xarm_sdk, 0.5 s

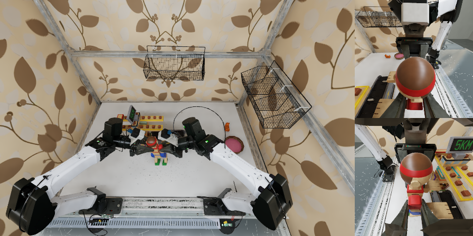R 203 -4 256, 4 89 -45, 100 -4 0, 23. L 206 43 263, -6 -97 -22, -100 6 0, 31. Camera -112 -76 867, 63 1 -78, 1 -100 0
right.set_servo_cartesian([203.4, -4.5, 255.6, 179.6, -63.1, 87.8])
right.set_gripper_position(211)
left.set_servo_cartesian([206.4, 43.3, 262.8, -179.8, -77.6, -93.8])
left.set_gripper_position(281)

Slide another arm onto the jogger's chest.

right.set_servo_cartesian([200.4, 8.6, 261.1, 177.1, -65.2, 92.1])
right.set_gripper_position(0)
left.set_servo_cartesian([200.6, 37.6, 272.5, -168.5, -78.6, -107.1])
left.set_gripper_position(58)
